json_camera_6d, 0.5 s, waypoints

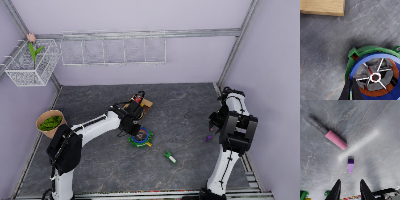R 347 168 929, -18 76 63, 73 53 -43, 32. L -93 169 928, 11 41 91, 89 37 -27, 6. Camera 888, -1 -63 -78
{"right": {"position": [0.347, 0.168, 0.929], "rotation": [0.662, -0.378, 0.648, 0.728, 0.532, -0.433], "gripper": 0.032}, "left": {"position": [-0.093, 0.169, 0.928], "rotation": [0.450, -0.833, 0.323, 0.887, 0.374, -0.271], "gripper": 0.006}}

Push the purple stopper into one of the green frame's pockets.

{"right": {"position": [0.343, 0.187, 0.952], "rotation": [0.671, -0.397, 0.626, 0.721, 0.547, -0.427], "gripper": 0.031}, "left": {"position": [-0.093, 0.170, 0.927], "rotation": [0.443, -0.838, 0.318, 0.889, 0.365, -0.275], "gripper": 0.000}}
